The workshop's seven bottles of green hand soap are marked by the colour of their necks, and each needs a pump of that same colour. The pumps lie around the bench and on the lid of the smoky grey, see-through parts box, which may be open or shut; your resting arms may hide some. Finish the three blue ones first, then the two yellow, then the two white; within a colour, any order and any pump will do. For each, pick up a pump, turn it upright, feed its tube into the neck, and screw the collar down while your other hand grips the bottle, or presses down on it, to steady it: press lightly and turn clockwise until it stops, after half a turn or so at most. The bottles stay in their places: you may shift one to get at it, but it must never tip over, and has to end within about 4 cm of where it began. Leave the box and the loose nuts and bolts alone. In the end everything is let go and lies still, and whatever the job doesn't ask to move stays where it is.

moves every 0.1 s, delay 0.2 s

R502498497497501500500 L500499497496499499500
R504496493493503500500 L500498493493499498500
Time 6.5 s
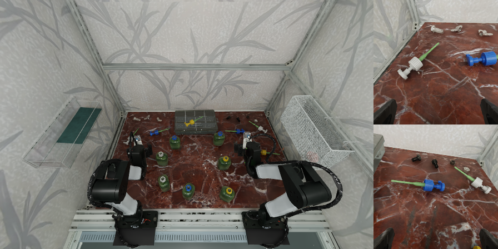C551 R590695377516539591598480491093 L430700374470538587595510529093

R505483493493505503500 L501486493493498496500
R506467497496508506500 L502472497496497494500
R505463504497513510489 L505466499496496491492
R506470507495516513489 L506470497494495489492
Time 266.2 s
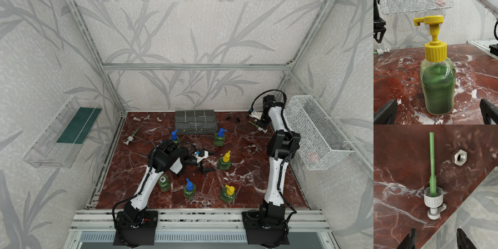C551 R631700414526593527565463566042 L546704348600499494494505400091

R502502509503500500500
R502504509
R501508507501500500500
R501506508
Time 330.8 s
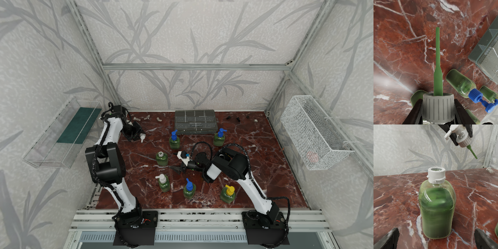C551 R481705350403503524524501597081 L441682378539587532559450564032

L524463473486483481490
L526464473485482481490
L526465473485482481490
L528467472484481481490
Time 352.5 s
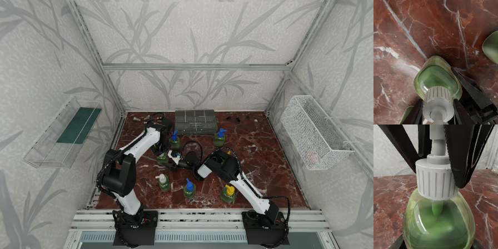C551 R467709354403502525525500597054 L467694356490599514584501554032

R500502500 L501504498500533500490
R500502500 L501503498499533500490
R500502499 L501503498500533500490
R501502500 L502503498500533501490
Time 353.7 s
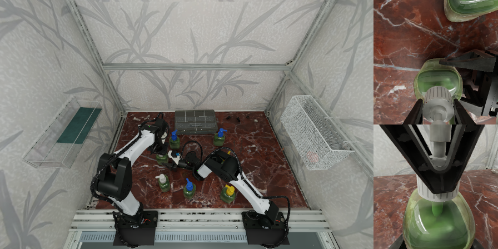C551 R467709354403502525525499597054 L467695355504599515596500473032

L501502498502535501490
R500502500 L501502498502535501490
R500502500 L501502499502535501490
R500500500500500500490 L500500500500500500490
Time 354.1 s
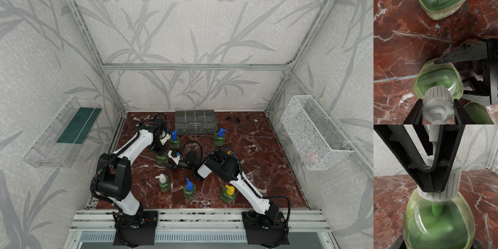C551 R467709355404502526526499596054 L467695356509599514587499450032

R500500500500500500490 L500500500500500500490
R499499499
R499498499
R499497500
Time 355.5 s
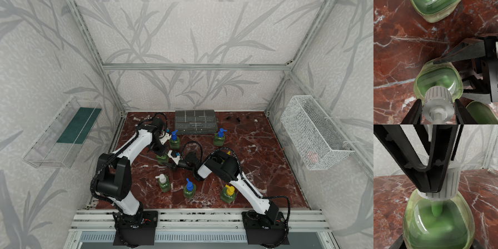C551 R467709355404502528528499596054 L467695356511598514585498447049

R498493501
R498493500
R498494500 L500488501504500499500
R499494500 L500476500508500498500
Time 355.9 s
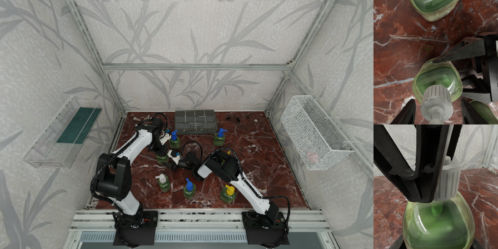C551 R467709355404503528528499596054 L467695355511598514585498447049

R499494500501499502539 L499462497511500497500
R499494500501499502539 L498450493514500497500
R498489500503500503525 L498458494512500497500
R498483503504501506500 L499466495507500499500
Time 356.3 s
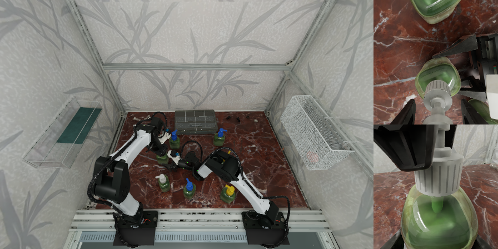C551 R467712354404508526526501597091 L467688355512597520585500447049

R498483504504501506500 L499472498502500500500
R499483504504501505500 L501469506504500499500
R498484503504501505500 L502466512507500498500
R500469502507500509500 L501477509505500499500
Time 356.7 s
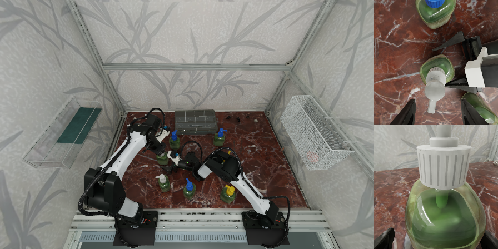C551 R467712354404508526526501597091 L467679354513596526585502447049

R503454502510499513500 L500487505503500499500
R512456498510499512500 L499494502
R522461494508498509500 L499496502
R531472494505500505500 L500496503
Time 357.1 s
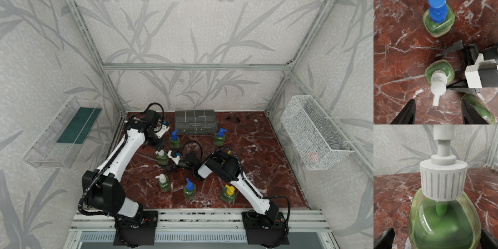C551 R468707354403501526526499597091 L467674355514595529585503447049

R535481496503501502500 L500495504
R530482494500502499500 L501495504
R525481492498501497500 L501496503
R512468495 L501498502
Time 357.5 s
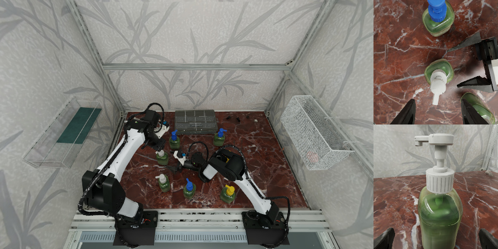C551 R478706352404503527527500596091 L467673356514595529584504447049

R503463500502500501500
R499468503
R499478503
R500486502
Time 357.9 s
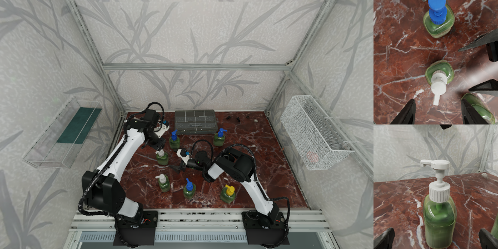C551 R480695350404501527527499596091 L467673356514594529584504447049

R500485502501500500500
R500484502
R500483502502500502500
R500481502503499502500
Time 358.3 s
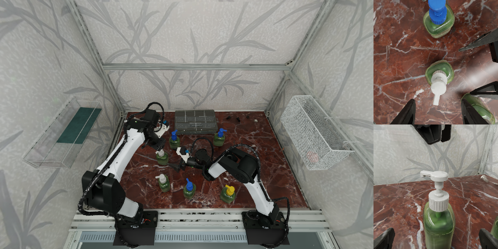C551 R480693350404502527527500596091 L467673356514594529584504447049

R499480502503499503500
R499478502503500503500
R500480502503500503500
R500482502503500502500
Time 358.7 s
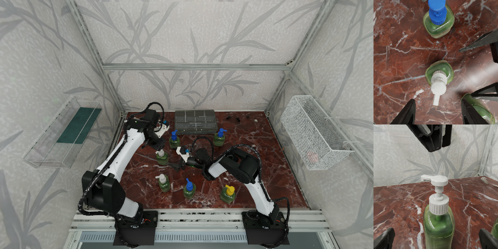C551 R480692350404501527527500596091 L468673356515594530584504447049

R500484502503500502500
R500487502503500501500
R500487502
R500487502
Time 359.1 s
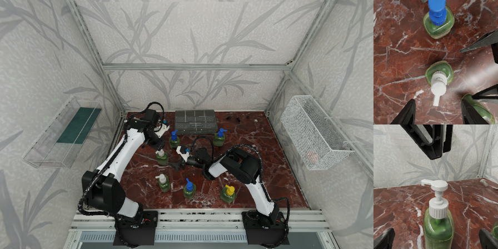C551 R480690350404501527527500596091 L468673356515594530584504447049

R500488502503500502500
R500492502
R500498502
R500498502
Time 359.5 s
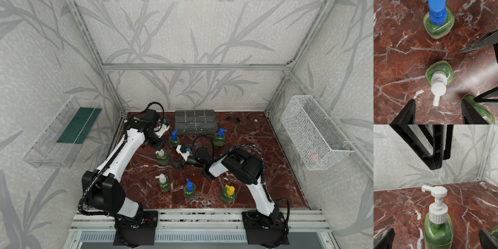C551 R480688351404499527527499596091 L468673356515594530584504447049

hold
hold
hold
hold
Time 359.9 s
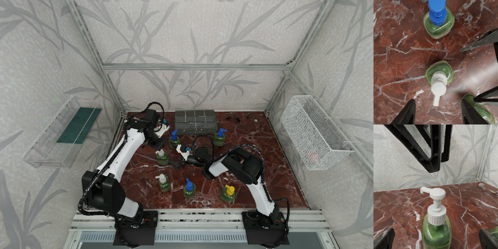C551 R480687351404499527527498596091 L468673356515594530584504447049

hold
hold
hold
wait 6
R500502500
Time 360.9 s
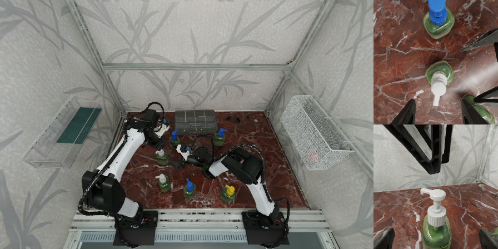C551 R480687351404498527527498596091 L468673356515594530584504447049

R500502500
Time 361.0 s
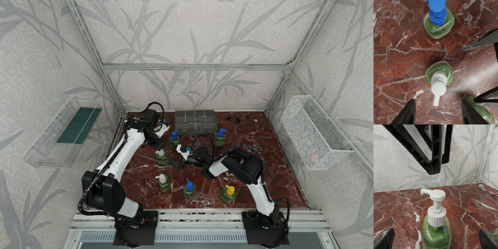C551 R480687351404498527527498596091 L468673356515594530584504447049

done
